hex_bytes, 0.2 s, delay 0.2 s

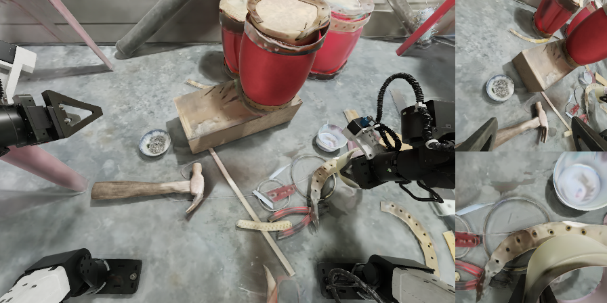R 297 472 182, -22 93 28, 93 11 34, 14. L -263 290 219, 48 61 63, 85 -50 -18, 77. Camera 562, -1 89 45, 100 1 0

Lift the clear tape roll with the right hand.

7F9801804800800800EEB8008008008008008002E5
